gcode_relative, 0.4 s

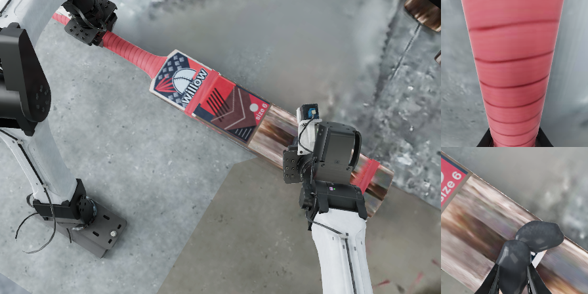R 352 -90 74, 39 25 -89, 58 -82 2, 29. L 358 424 46, -1 0 -100, 100 0 -1, 33. Camera 157 -10 841, 15 9 -99, 51 -86 0

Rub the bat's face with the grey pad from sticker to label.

T1 G91 G1 X-0.4 Y0.5 Z0.5 A0.0 B0.0 C0.0 S0.0
T2 G91 G1 X0.0 Y0.0 Z0.0 A0.0 B0.0 C0.0 S0.0
